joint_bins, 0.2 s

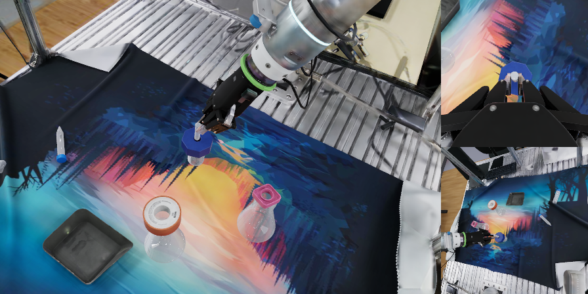R joints -32 -6 53 145 -58 47 129, 425 -12 140, 25 -44 -86, -86 -51 0, 12. Camera 909 243 782, -56 -24 -79, -50 86 9

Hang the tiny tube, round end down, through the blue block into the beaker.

130 123 124 129 119 129 134 1
